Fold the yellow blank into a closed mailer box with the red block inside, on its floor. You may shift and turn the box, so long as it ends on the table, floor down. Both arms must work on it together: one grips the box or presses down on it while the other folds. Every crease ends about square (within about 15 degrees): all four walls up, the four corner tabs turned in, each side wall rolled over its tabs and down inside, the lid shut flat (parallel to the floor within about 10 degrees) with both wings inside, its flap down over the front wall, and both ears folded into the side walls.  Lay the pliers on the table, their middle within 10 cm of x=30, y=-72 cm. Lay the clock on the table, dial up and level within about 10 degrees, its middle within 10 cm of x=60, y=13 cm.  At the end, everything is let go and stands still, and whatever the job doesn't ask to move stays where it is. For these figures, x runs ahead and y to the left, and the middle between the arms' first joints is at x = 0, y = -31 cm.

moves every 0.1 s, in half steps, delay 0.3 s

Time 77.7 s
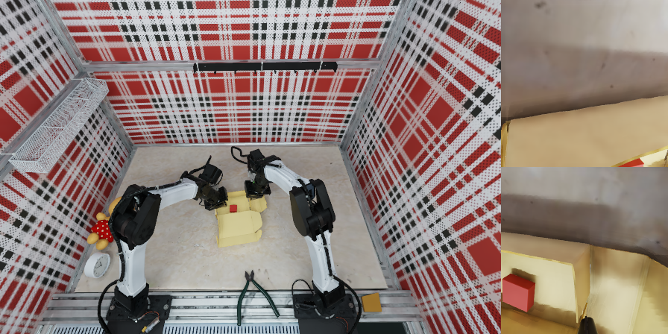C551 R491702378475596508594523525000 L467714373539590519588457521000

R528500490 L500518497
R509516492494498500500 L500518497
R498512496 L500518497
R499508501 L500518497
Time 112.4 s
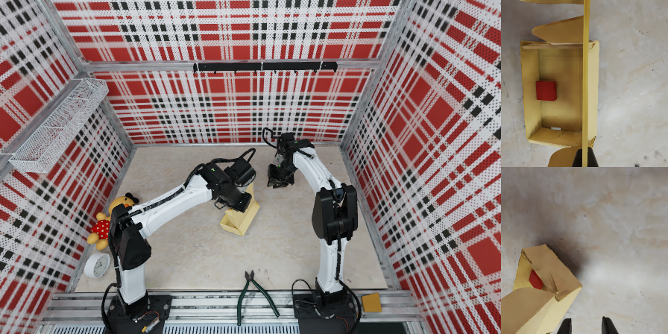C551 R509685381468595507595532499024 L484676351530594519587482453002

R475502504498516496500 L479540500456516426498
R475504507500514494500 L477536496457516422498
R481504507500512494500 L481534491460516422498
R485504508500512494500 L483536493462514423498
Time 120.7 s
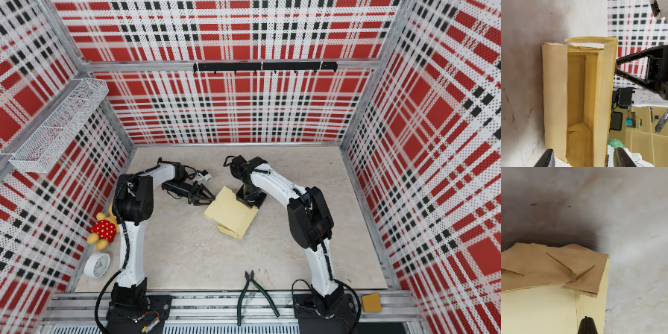C551 R493700365503600500589498454000 L458698365593526474524404488044

R503526500496500496500 L525490484498496493500
R501516501 L511486494498496493500
R500506500 L504474504504496493500
L501470501504498493500
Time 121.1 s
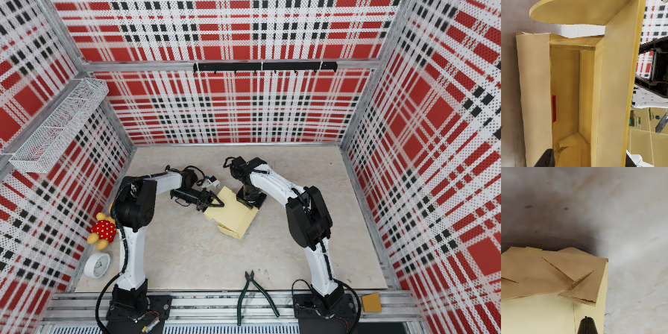C551 R493703365505600498589495454000 L466700359593525474523403489044

L499470499504498493500
L497470497502498491500
L498474496502500494500
L500482497
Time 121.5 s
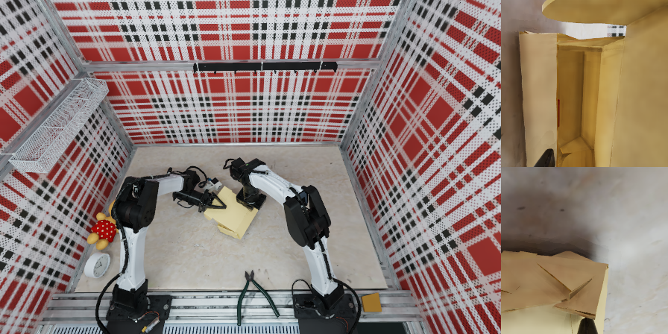C551 R493704365505600498589494454000 L467699360593525474522403489044

L497492497
hold
hold
hold
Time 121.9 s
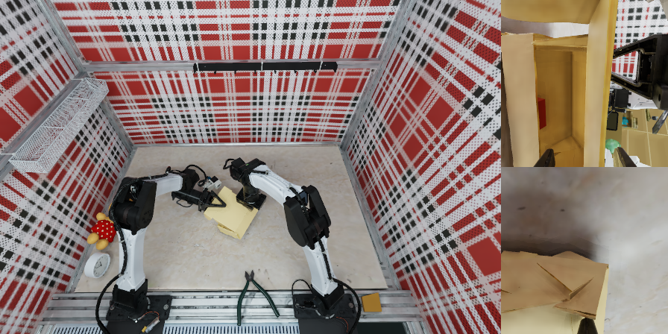C551 R493704365505600498589494454000 L467696359594523475520403488044

hold
hold
L499500504
L499500504
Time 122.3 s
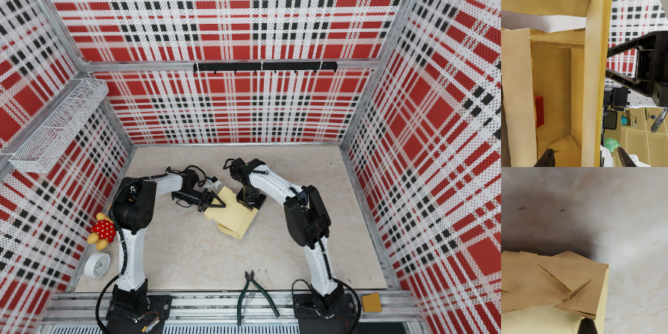C551 R493704365505600498589494454000 L467696359594522474520403488044

hold
hold
hold
hold
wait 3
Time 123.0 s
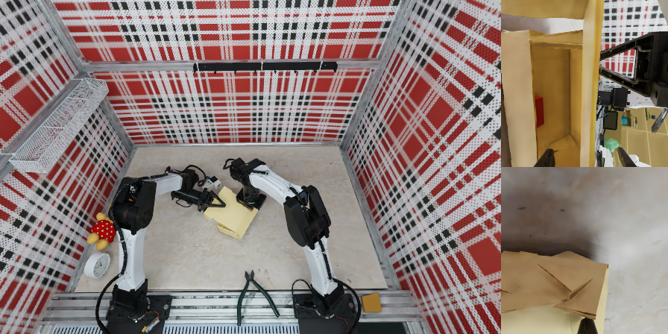C551 R493704365505600498589494454000 L467696359594522474520403488044

L500504500500500500460
L500504500500500500460
L500504500500500500477
hold
hold
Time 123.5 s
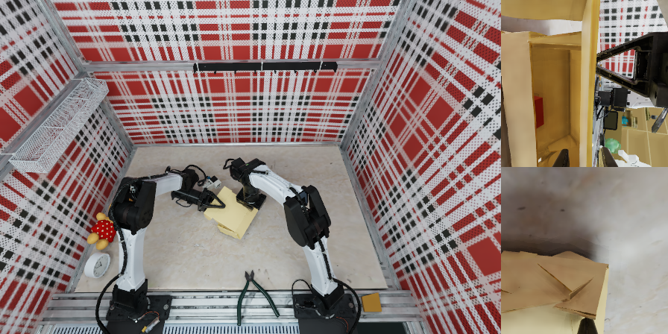C551 R493704365505600498589494454000 L467696359594523475520403488002

hold
hold
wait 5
R503496508
R504494517
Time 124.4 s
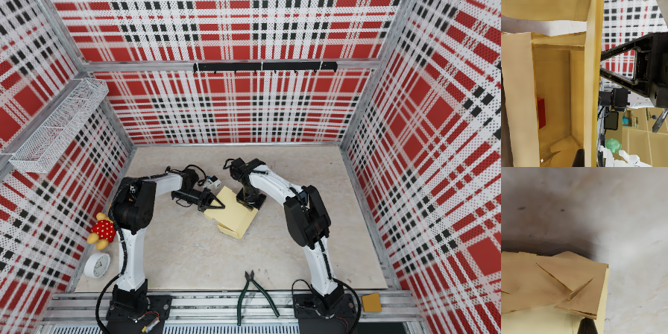C551 R493704365505600498589494454000 L467696359594523475520403487002

R505494521
R508496524
R514506520
R516510515
R510510509
R509510505
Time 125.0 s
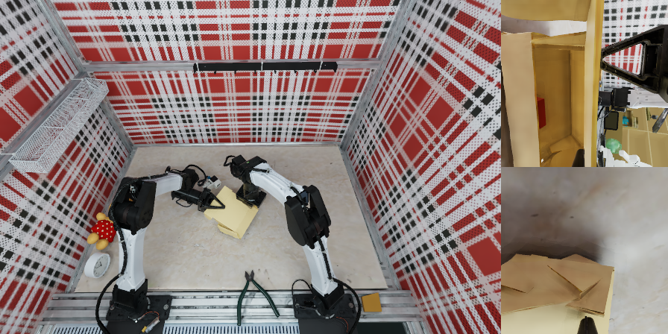C551 R494702368504600499588496453000 L467696359594523475520403487002

R509504505
R507498507499500499500
R495494509503500505500
R482490511511498512500
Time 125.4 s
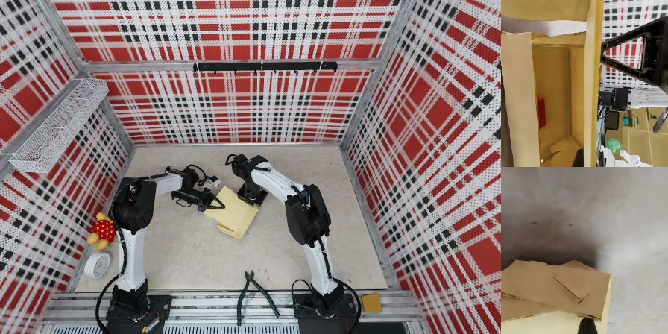C551 R494702369504600499589496454000 L467696359594523475520403487002

R494484510525494538500
R505478507539492564500
R530490503538496566500
R534496522536502562500
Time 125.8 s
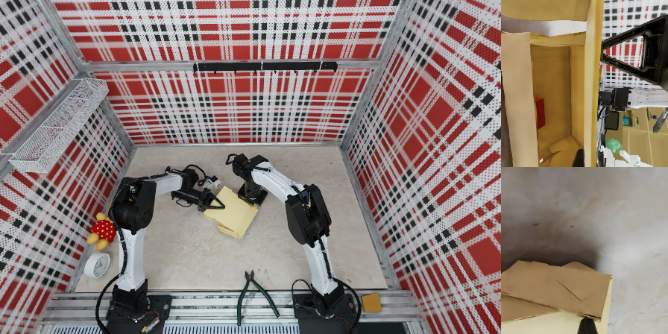C551 R494703369500600502589501455000 L467696359594523475520403487002

R501494538531498546500
R479492535522494530500
R466478532518492522500
R469476523515492516500
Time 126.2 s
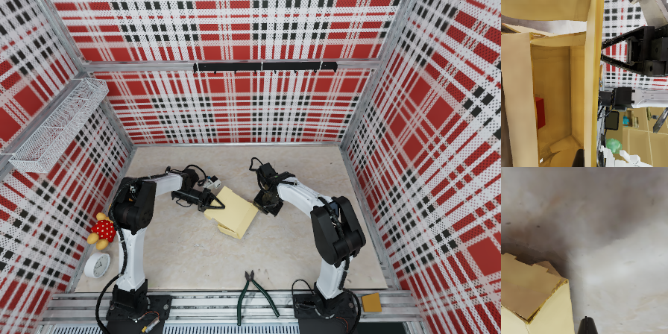C551 R506705365478597512584525451000 L467696359594523475520403487002

R477480514511494512500
R482482511509494508500
R486484506507496507500
R490488505504496504500
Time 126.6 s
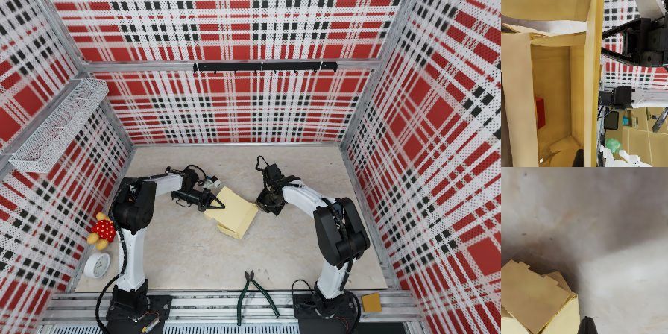C551 R504704368472595516582532453000 L467696359594523475520403487002

R495490503
R499494501
R499496501
hold
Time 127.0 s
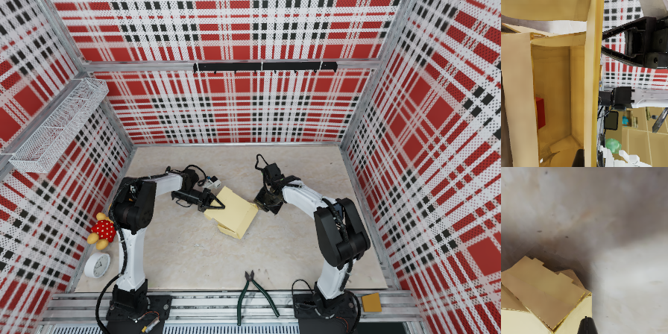C551 R502702368469593518582536456000 L467696359594522475520403487002

hold
R500496503
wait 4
R503502497
R503502497
